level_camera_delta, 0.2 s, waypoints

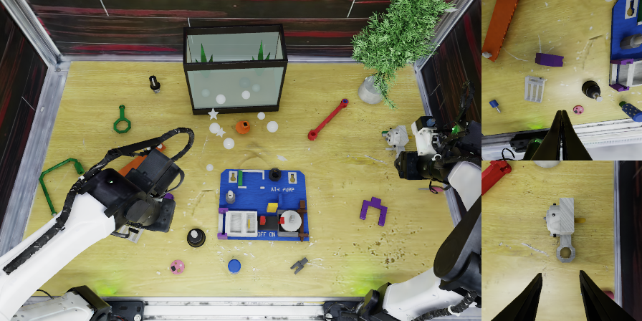R 443 796 360, -2 88 48, 100 0 4, 54. L -178 738 200, 1 99 14, 98 2 -19, 0. Camera 857, 1 91 42, 100 -1 0

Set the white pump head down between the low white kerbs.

R508497512504501500501 L487484505504478497500
